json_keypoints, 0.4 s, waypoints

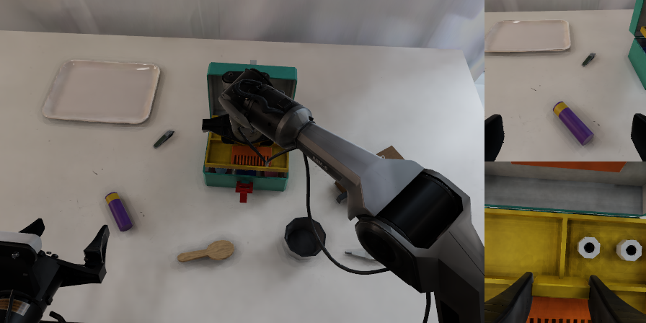R 399 13 106, 32 -2 -95, -3 -100 1, 44. L 175 288 153, 90 -5 -43, -5 -100 0, 100. Camera 6 10 693, 50 2 -87, 5 -100 1
{"right": {"points": [360.3, 15.6, 219.7, 399.8, 45.0, 105.8, 398.0, -18.7, 106.5]}, "left": {"points": [66.6, 293.5, 204.8, 171.7, 228.1, 153.3, 177.9, 347.7, 153.2]}}

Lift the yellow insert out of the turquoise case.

{"right": {"points": [360.3, 15.3, 227.8, 400.3, 24.6, 114.5, 399.8, 4.6, 114.5]}}
